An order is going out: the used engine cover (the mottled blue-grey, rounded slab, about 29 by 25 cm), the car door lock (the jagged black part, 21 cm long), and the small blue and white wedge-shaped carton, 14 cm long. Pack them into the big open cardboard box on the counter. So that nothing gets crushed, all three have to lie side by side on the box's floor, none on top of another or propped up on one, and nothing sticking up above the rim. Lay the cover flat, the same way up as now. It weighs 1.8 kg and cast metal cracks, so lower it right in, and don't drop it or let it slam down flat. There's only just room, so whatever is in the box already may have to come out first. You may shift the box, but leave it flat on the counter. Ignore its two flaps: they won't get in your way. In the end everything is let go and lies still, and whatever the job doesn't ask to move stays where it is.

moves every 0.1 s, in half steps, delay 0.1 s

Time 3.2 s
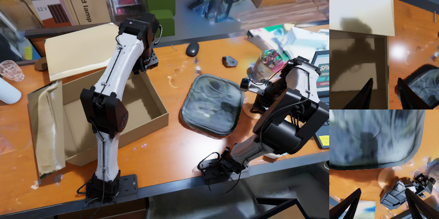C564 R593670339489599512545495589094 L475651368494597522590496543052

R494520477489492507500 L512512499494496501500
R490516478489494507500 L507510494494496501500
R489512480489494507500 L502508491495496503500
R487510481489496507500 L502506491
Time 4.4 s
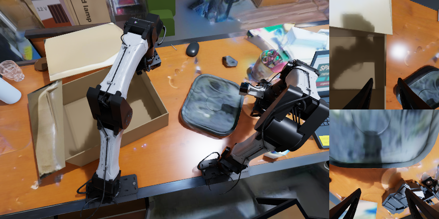C564 R593673336486599505541501591094 L476653368492598519589498545052

hold
hold
R499498504
R499498504
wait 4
R499526502 L500524500498500500488
R495552503 L502550501496500501488
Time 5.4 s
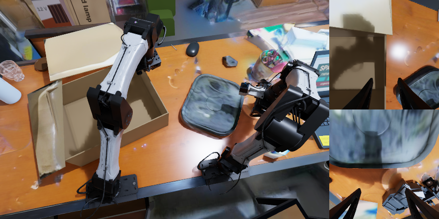C564 R592673336485599506541501591094 L476653368492598519589498545047

R493580504 L502574500496500501485
R494592510 L503572503500500498490
R498592519505502495500 L504558509505500497495
R492564527507502494500 L506516517513500495490
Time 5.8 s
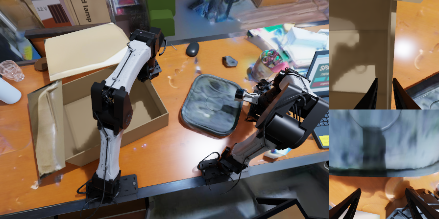C564 R590686334483599503541504591094 L475670366489599510589506545032

R485534532507502494500 L506488517515500494490
R472510544510496500500 L505468513515500494479
R456504546508490506500 L503462505511500495484
R441502552507484511500 L480464478506500499487
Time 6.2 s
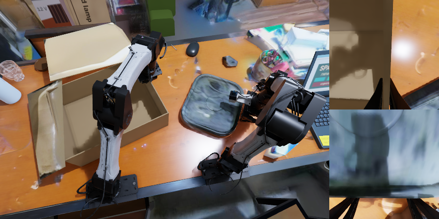C564 R587690338485599505540501592094 L476672368490599513589503545005

R422502560507476513500 L460464454502500500495
R406500570508472517500 L441464434499502502500
R418498553506478517500 L448462441497504505500
R421500546504480517500 L435462436497502505497
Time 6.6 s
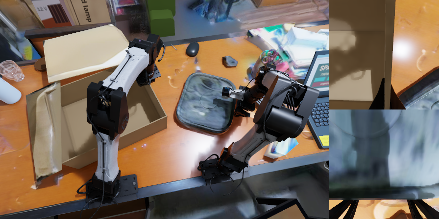C564 R578690346483599505528500596094 L474672363492599514589501545005

R419500540503482514500 L425464430499504506497
R410500545503480514500 L415464414499506506497
R418498536503482514500 L427462427499504506497
R416498535501484514500 L425464430500504508497
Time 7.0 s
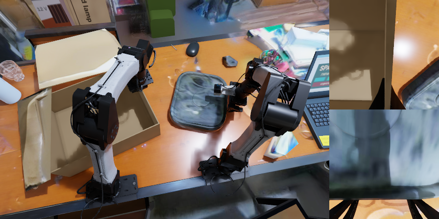C564 R570690351482598504519500598094 L465671354493599513589501545004

R415500533501484512500 L428468431500508508497
R430500525501488512500 L440470440500508508497
R420500526501486512500 L432468434500508508497
R415500525499486513500 L427470429500508508497
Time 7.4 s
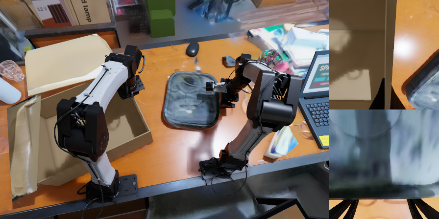C564 R562690355481598503512500599094 L459670348494599513590500545004

R427500522500490510500 L439474435500508510497
R415500521499488513500 L433472430500508510497
R406500519499486513500 L431474428500508510497
R394500522498484511500 L421478414500510508497
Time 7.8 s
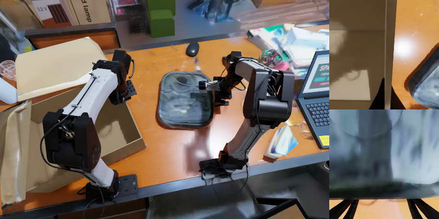C564 R554690358482598502506499600094 L452669340495599514590498543004

R405500517498486511500 L429476429500508510497
R406500513497488513500 L452478454504508509497
R408502512497488511500 L474480478506510507497
R399502514497486511500 L484484485505510505533
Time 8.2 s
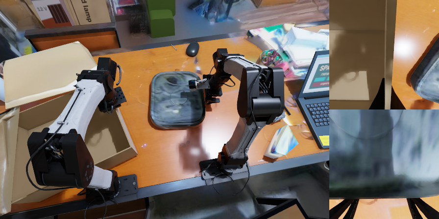C564 R544690360481598500499500600094 L445668334496599515590497543004

R382502514498484511500 L484482485506508507533
R374502508499486513500 L486470487506506507525
R374500500499492513500 L491466488505504503500
R384500497499496513500 L493460489502504501506
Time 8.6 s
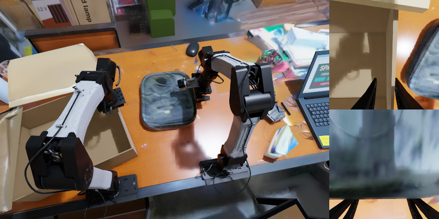C564 R530690362482598499490500600094 L443667333493599515592500540039

R393500499499500513500 L495450495504504501500
R430482507499510515500 L494444493506504501507
R462464513501520514500 L492444485504504501505
R488440526503534514500 L492442477504504499509
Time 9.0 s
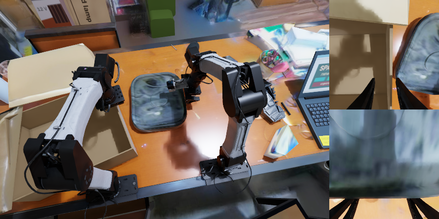C564 R521689361481598497491501600094 L443661333493599516592501538047

R498416535506546515500 L492434475504504499507
R491412546510552514500 L489436470506506499509
R485422547512552514500 L490442465504508499506
R475448543509550510500 L488454458504508499508
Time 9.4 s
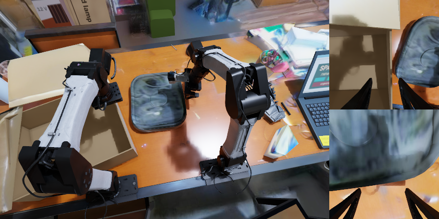C564 R521680365477597504512499599094 L442654331493598517593501537058

R473468540506548509500 L489460455504510499505
R466476545508548506500 L489466453504510499508
R457480552510546506500 L489468453503510497505
R455484558512546505500 L490474451503512497507
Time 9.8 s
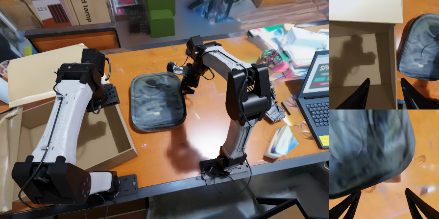C564 R518677368475597508533501594094 L440649326492598518594501533067

R455494562511546503500 L492478449503512495505
R457502562511548502500 L494480448503512495508
R457502562511548502500 L493484446501512496505
R456498564511548502500 L495488446501512496507
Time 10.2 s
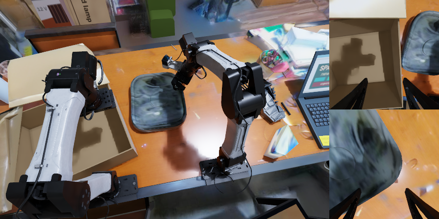C564 R512677373476596513551501586094 L437645320492598520595501530076

R457496568513548503500 L495490446499512496505
R457496568513548503500 L495490446501514496507
R458498564513550503500 L495488448501514496505
R458498564513548503500 L498490449501514496508
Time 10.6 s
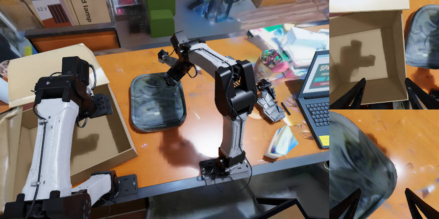C564 R506678379479596518567501574094 L435643314493598520597502526085

R461496561513546503500 L501490452501512496505
R465494558513540503500 L502494456501512496500
R476494547513530501500 L505498468501510496500
R479494542513526501500 L504500472501508496506
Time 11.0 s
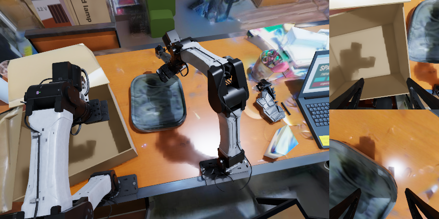C564 R501678384481596523579501561094 L434640309493598521597502522089

R481496540513522501500 L505500476501508494506
R479496540513522501500 L504500474501506494500
R476496539513520501500 L504498474503506495500
R476496539513520501500 L506498474503506495500
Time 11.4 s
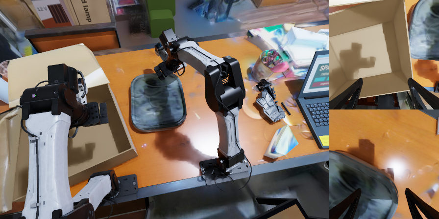C564 R499679386483595525584501554094 L433640307494598520598502520094

R476494539513520501500 L506498474503506495500
R482494535510516500500 L507500478503506495500
R488496528510512500500 L508502484502504493500
R493496522510508500500 L509502487502504493500
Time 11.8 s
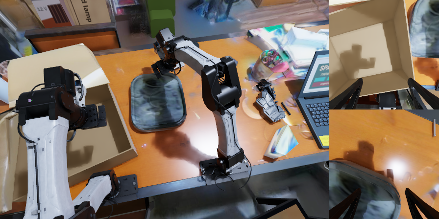C564 R497678388484595527587501549094 L433639305494598521598502519094

R495498520508506498500 L508504490502504493500
R493498520508506498500 L508504490503504495500
R495498520510506498500 L508502492503502495500
R492496518508504500500 L509500494
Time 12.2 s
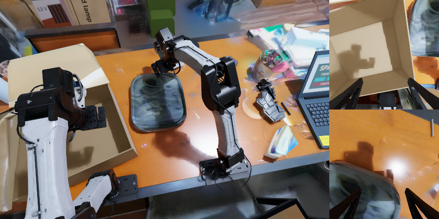C564 R497678389486595528588500547094 L433640304495598520598501518094

R493496514508502500500 L505500497
R495498512
R496498509
R497500505
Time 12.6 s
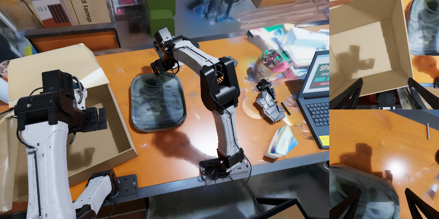C564 R497678390486594531589498546094 L434640303497598521598499518094

hold
hold
hold
hold
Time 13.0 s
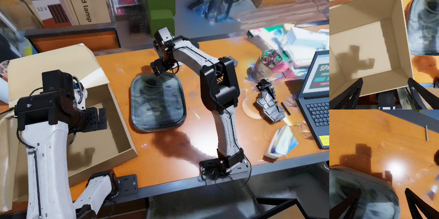C564 R496678391486594532589498546094 L434640303497598521598499518094

R493502504498506500500 L510510506500494500500
R484504510496512501500 L521520511498488500500
R479504513496516501500 L530528515496482499500
R480506511496518499500 L529526520498478500500
R480508511493526498500 L535536526496468501500
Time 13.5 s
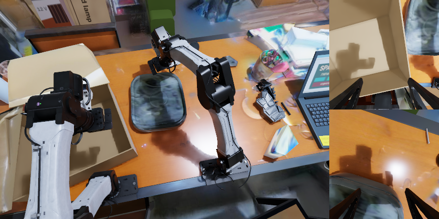C564 R492679394486593533591499541094 L439643304498598519598498520094

R475508516491534498500 L544548530494462501500
R479508515491532498500 L543546531494462501500
R483518508492534500500 L522558523499464502500
R489526505492536500500 L507570519501468504500
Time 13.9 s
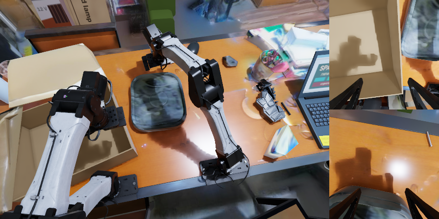C564 R486680398489593534596501529094 L447651307497599514595498532094

R486530510494538499500 L499582513501476506500
R489544507494532499500 L486564510503484505500
R496556499493524498500 L471544507508490506500
R509558479488516493500 L454520499508492508500
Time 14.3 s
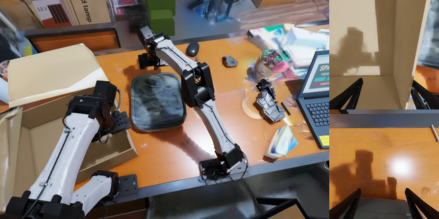C564 R482686400492594534599503514094 L446664305496599509591500540094

R514552472485510489500 L442504489507496511500
R517542459481506488500 L447500486501498514500
R520536446476502487500 L462500489497502513500
R521528443477500489500 L485486497498504511500
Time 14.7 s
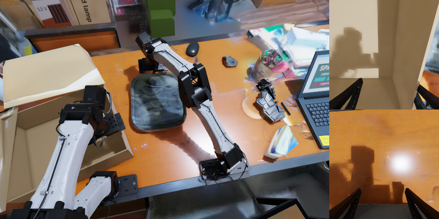C564 R482691398496595530599501511094 L441665305496599514590498543095

R520526439475500490500 L494472499498502507500
R524530428470500489500 L499452502
R525532416466498488500 L504436509501502504500
R527534392459498485500 L490426502503510505500
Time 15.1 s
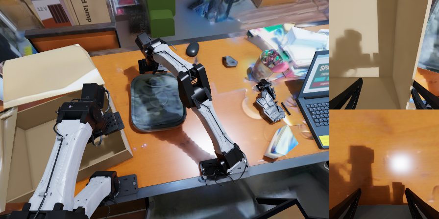C564 R482691398496595531599501511094 L441659306496599515591498542095

R532534369453498485500 L479422489501516506500
R533536348446496482500 L468418479499524506500
R529538359447496484500 L476440479499520504500
R525538376451494483500 L489466482497518503500
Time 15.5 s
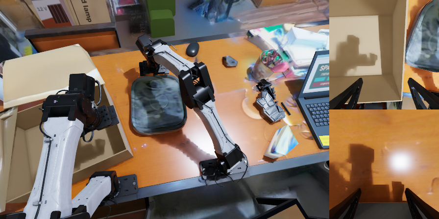C564 R483691392497596526600501510094 L437647307494598520593498536095

R527532364449494484500 L487472481497524503500
R531526340442494483500 L475460481500530502500
R531528342444494483500 L479460489505524503500
R528528359447494484500 L492472492502520501500
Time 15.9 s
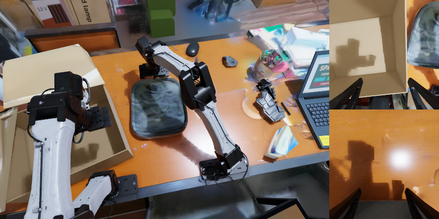C564 R484691386497598521599501510094 L433643304495598520596499529095

R529524357447494484500 L493472489502524501500
R533518350447494484500 L494476493502518501500
R535518358449496484500 L495478497502514501500
R534514345445494485500 L502486500502510500500
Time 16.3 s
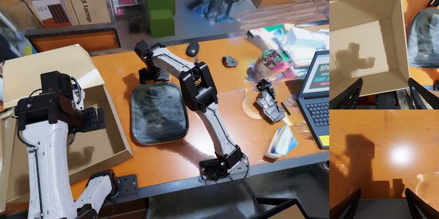C564 R484691378498599514599501511094 L432641303496598521598500520095

R533512342444494483500 L504490499502506500500
R535510356449496484500 L502488500
R535504349447496484500 L502488501
R539500340444496483500 L502490501
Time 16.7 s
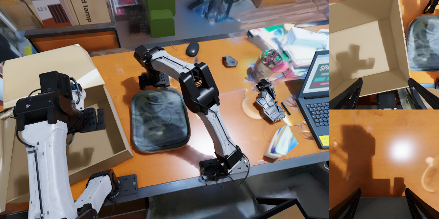C564 R484692369499600506599501513094 L432641303497598521598499518095

R539498357449496484500 L502494500
R541494346447496484500
R541492338444496483500
R541490356451496483500
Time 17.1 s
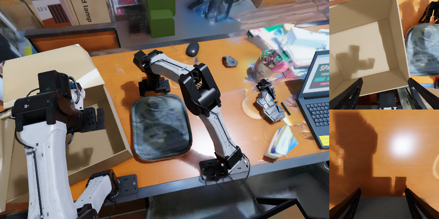C564 R485692359500600496599501514094 L432640303497598522598499518095

R542486350449496484500
R543484346451498483500
R549482336453498485500
R543482356457498484500
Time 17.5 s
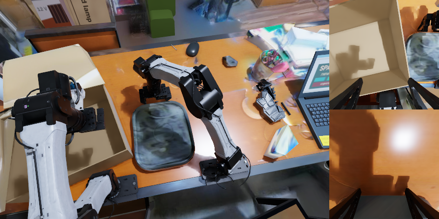C564 R486693348502599487599500515094 L432640303497598522598499518095

R543482356462498487500
R544486358468498487500
R548484352472500488500
R548484344472500488500
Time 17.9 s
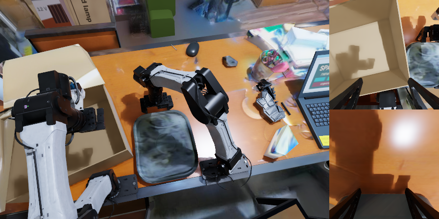C564 R489692335503598483599500516094 L432640303497598522598499518095

R547484345474500488500
R548484350477502489500
R545484365479502489500
R544484378479504491500
